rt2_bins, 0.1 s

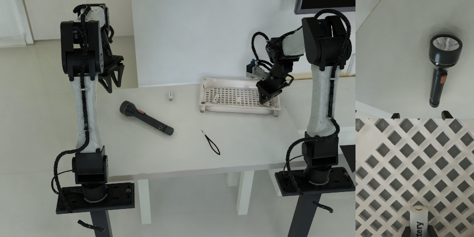R 383 -261 23, 23 18 -96, 58 -82 -2, 13. L 349 260 140, -15 -19 -97, 75 -66 1, 37. Camera -741 151 876, 77 -7 -63, -9 -100 0

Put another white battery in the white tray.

0 128 128 128 128 128 128 255 128 128 128 128 128 128 156
